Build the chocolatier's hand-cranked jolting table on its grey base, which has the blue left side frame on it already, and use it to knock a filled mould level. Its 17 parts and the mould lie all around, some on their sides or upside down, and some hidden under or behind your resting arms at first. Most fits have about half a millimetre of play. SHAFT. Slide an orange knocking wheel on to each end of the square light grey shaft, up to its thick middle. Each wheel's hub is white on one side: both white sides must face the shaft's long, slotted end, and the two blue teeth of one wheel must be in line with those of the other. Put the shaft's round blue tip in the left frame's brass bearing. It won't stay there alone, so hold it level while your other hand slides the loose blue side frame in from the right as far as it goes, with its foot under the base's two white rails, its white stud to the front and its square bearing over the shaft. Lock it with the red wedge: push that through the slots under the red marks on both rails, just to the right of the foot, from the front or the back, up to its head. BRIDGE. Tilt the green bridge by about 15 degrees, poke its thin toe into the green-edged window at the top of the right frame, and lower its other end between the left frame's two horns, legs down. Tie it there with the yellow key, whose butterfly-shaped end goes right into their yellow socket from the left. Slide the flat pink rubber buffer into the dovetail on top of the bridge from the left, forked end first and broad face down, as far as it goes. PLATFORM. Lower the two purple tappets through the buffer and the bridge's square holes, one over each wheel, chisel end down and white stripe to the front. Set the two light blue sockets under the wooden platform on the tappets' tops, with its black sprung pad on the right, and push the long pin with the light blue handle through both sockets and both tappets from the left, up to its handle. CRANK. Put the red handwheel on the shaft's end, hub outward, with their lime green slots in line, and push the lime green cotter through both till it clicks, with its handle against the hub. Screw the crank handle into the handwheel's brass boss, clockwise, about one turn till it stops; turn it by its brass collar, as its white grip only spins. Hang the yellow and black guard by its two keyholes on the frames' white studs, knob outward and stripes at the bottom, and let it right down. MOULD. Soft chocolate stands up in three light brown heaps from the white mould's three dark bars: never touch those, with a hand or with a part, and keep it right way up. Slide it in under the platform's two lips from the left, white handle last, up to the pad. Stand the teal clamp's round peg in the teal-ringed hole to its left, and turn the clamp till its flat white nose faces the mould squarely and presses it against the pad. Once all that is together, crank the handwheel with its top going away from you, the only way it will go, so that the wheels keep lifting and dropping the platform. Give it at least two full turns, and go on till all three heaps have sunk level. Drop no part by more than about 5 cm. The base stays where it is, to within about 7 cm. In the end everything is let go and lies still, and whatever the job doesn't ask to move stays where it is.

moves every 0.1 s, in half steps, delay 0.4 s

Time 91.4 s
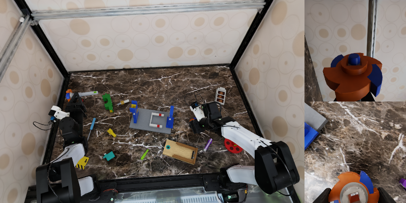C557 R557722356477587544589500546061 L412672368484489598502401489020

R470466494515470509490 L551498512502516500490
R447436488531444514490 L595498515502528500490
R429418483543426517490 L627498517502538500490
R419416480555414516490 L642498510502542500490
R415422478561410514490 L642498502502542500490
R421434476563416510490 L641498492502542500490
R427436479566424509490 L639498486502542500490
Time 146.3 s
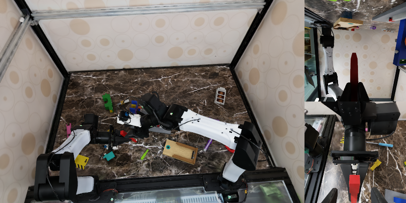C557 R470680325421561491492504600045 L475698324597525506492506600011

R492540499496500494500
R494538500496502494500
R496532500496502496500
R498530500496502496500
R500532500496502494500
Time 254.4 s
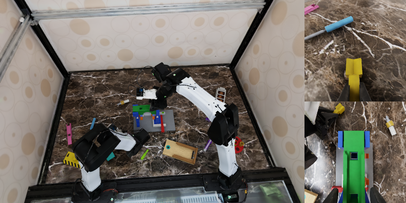C557 R497692364453588498495499600042 L446730342435550558566500575014

L500470500
L500456500
L502444502
L500442500
L498460498
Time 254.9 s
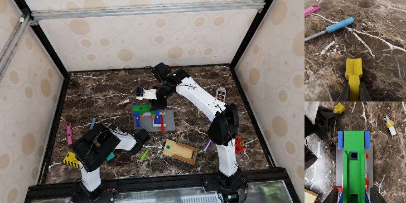C557 R497692364453588498495499600042 L446729342434550557566501576014

L496478496
L496492496
L500496500
L502496502
L502496502
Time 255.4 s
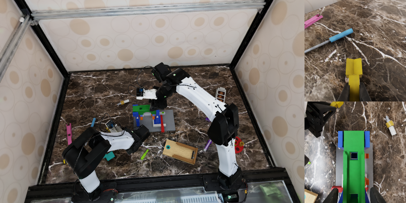C557 R497692364453588498495499600042 L446721342435550557565499576014

L502496502
hold
hold
hold
hold
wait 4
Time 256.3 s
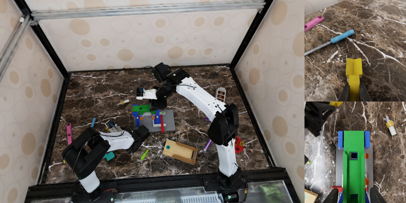C557 R497692364453588498495499600042 L446720342435550557565500576014

R506496502502502502500 L499496516492502493490
R512492503502504504500 L498494532487504485490
R530478506501512510500 L498476564482516473490
R545452511505520516500 L504464588478528464490
R575424513510532527500 L506440609486544465490
R593408513514540535500 L512420621494558470490
R610414500515546541500 L508402615505568482490
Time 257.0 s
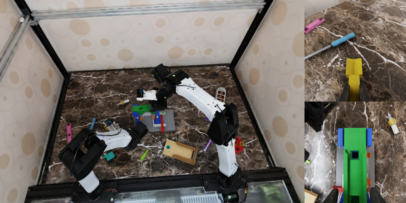C557 R498695363454589497496502600042 L443718346436554554564500577014

R615422494517550545500 L506386613515572493490
R614444480517550547500 L503370604526576508490
R610456474521550550500 L501358602535578516490
R601478463522548552500 L517384601538590529490
R595490459525548550500 L537408605539600539490
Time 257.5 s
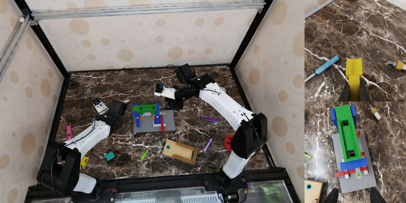C557 R521685362443581515523499597042 L435701363456564563578491563014

R566492471525536542500 L565454599539610547490
R541488485524526536500 L584494586536614553490
R512478505518512523500 L592520567538612559490
R501478510513506515500 L595518553546612559490
R495472514511502511500 L590496534560608560490
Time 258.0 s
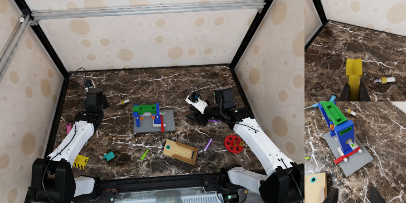C557 R545688350436563543556501583042 L430684378479549585597500524014

R495478510509500509500 L585480520570604561490
R497482508508500507500 L582474500576600561490
R498484506506500504500 L579470483582596564490
R500486506506500504500 L575472463586592564490
R500490504 L574474449590590564490
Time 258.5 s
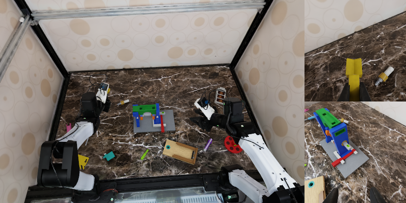C557 R547687350433555550560501580042 L439696385517539591589533469014

R500492502 L571476433594586565490
L568476421598584565490
L565480406600580563490
L562482394602578563490
L567484400590568554490
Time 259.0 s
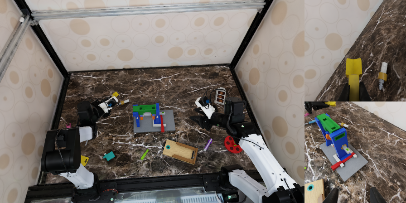C557 R547685351432552551560500580042 L446700381549519585551573454014

L571486409581560546490
L569486435560544530490
L563490452539532517490
L551492465523524510490
L536494470516518505490
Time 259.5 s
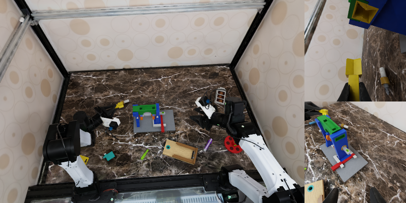C557 R547685351432552551560500580042 L453700368573505568509598484014

L524498476512514503490
L520498475510514501490
L520500477508514501490
L520502477506514500490
L517502479504512500490
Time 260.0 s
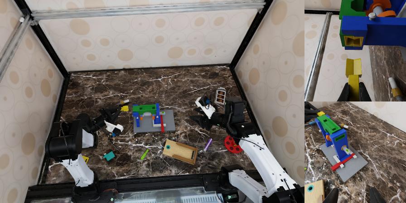C557 R547685351432552551560500580042 L459699365578502563501600497014

L513500483504510500490
L507498490504506500490
L502500496
hold
hold
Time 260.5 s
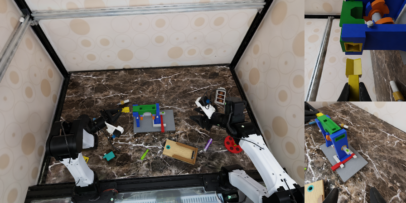C557 R547685351432552551560500580042 L461699362581500559500600499014

hold
hold
L504502502498502500490
L510502501496506500490
L514504501496506500490
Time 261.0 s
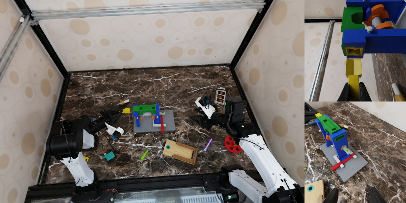C557 R547685351432552551560500580042 L461698362582499558500600501014

L516502503
L512502507
L507500509
L501500510
L501500512
L499500512
L499500512
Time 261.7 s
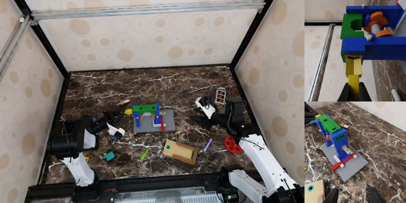C557 R547685351432552551560500580042 L464699360584500554500600500014

L497500512
L497500512
L497500510
L497500508
L498500504
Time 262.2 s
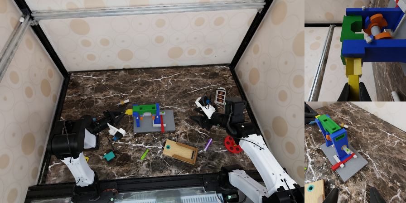C557 R547685351432552551560500580042 L465699360584500554500600500014

hold
hold
hold
hold
L502496502
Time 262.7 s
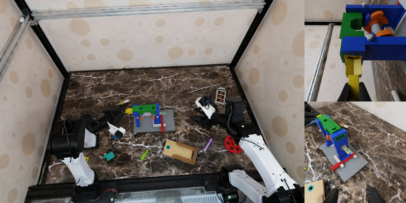C557 R547685351432552551560500580042 L465699362584500555500600499014

L506496502
L510496503
L512496503
L514498501
L518498501
L514500501
L512500501500498500490
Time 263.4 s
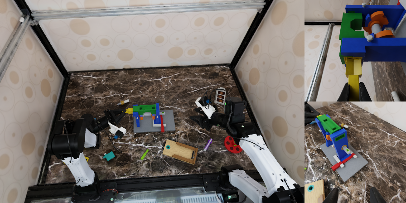C557 R547685351432552551560500580042 L466699362584500555500600499014

L512500501
L512500501
L512500501
L512500501
L510500501
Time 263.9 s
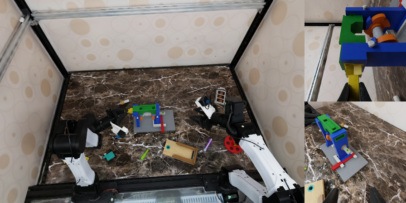C557 R547685351432552551560500580042 L469699362584500554500600499014

L508500501
L506500500
L504500500
L504500500
L504500500
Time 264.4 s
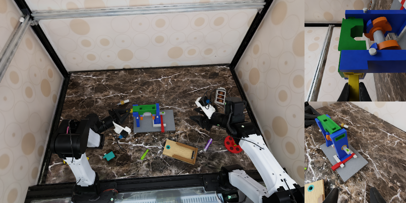C557 R547685351432552551560500580042 L471699362584500555500600499014

L504500500
L504500500
L504500500
L504500500
L504500500
L504500500500498498514
L504500500500498498511
L498500496500498498509
L485500491
L475500484
L469502480
L469500480
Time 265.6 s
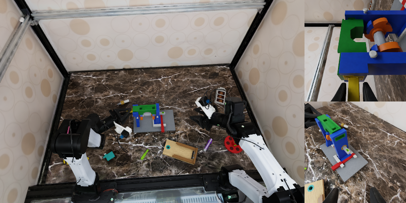C557 R547685351432552551560500580042 L472698362584500555500600500025

L477496478
L482492477502506500500
L482492477502506500500
L482490477504506500500
L484490477504506500500
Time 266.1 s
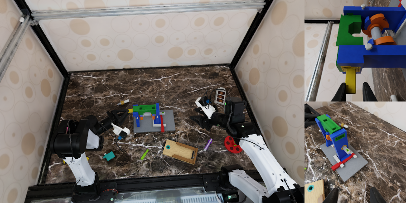C557 R547685351432552551560500580042 L468700361582501558500600498024

L489490479504506500500
L493488483506506500500
L495486486506506500500
L495486486506504500500
L495486488506504500500
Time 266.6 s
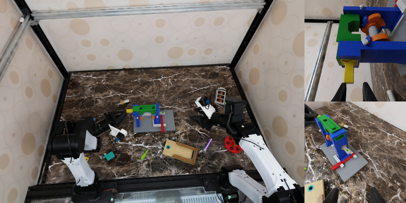C557 R547685351432552551560500580042 L465701359582501557501600497024

L495486488506504500500
L497488490506504500500
L499492492
L500498496
hold
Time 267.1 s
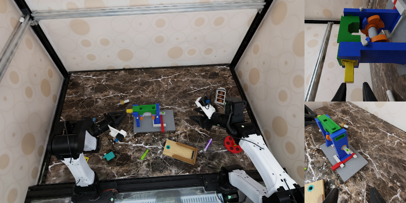C557 R547685351432552551560500580042 L465700358583500556501600498024

hold
hold
hold
L495502508494496498500
L489504515490492497500
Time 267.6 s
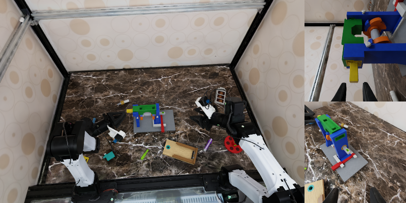C557 R547685351432552551560500580042 L465699357584500555500600500024

L478508531480486493500
L469514544473482490500
L449522567457470485500
L432532583443460480500
L409542592428448473500
L395550595418442466500
L384558582410436462500
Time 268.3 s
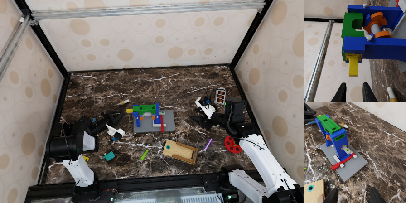C557 R547685351432552551560500580042 L461699361580502559504600492024

L379564570409432460500
L378568548409430460507
L378568532411430460507
L381572510411428460508
L384572494413428460500
